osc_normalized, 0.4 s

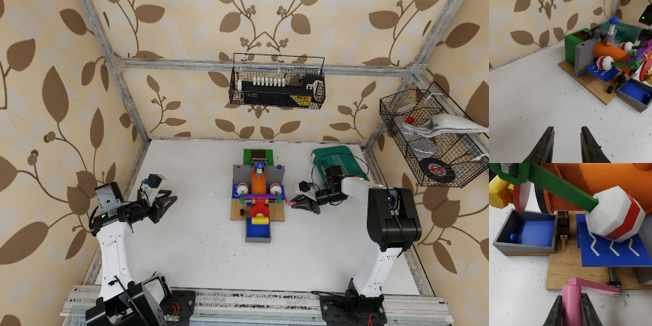R 339 -141 76, 0 86 -50, 100 1 1, 18. L 273 296 216, 70 -59 -41, -65 -76 -1, 29. Camera -128 51 879, 64 1 -77, 3 -100 1

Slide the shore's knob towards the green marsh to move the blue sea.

[0.052, 0.001, 0.057, 0.001, 0.007, 0.000, 0.99, 0.000, 0.001, -0.002, 0.000, 0.000, 0.000, 0.36]
